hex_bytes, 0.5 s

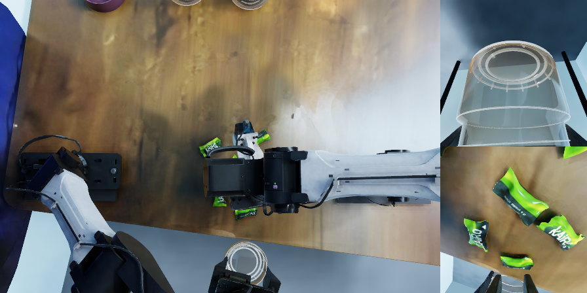R 41 808 -43, -16 97 -21, 97 19 15, 21. L 40 881 -195, 11 89 44, -97 0 24, 81. Camera 864, -1 100 6, 100 1 0

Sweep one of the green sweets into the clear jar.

8368209BE6477D0846C9878F8038407CB80082340B
